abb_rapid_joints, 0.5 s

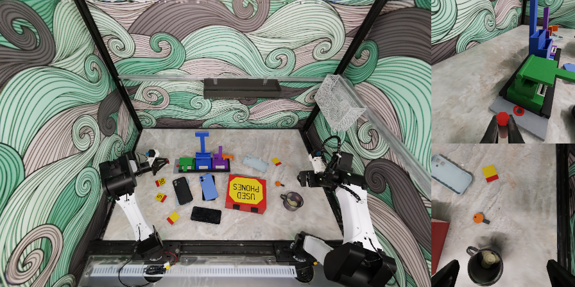R joints -20 64 58 -54 -11 -21, 266 -367 190, 52 2 -85, 6 -100 1, 93. L joints 26 126 69 -10 77 67, 433 334 65, 51 -84 -20, -86 -52 0, 12. Camera -120 60 894, 64 0 -77, 0 -100 1
T_ROB_R: MoveAbsJ [-19.9,64.4,57.9,-54.5,-11.3,-20.8], vmax, fine, tool0;
T_ROB_R: g_MoveTo 93.0;
T_ROB_L: MoveAbsJ [26.5,125.9,68.7,-10.1,77.2,67.0], vmax, fine, tool0;
T_ROB_L: g_MoveTo 12.2;

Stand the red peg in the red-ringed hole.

T_ROB_L: MoveAbsJ [23.5,124.4,62.4,7.0,75.0,55.6], vmax, fine, tool0;
T_ROB_L: g_MoveTo 0.0;
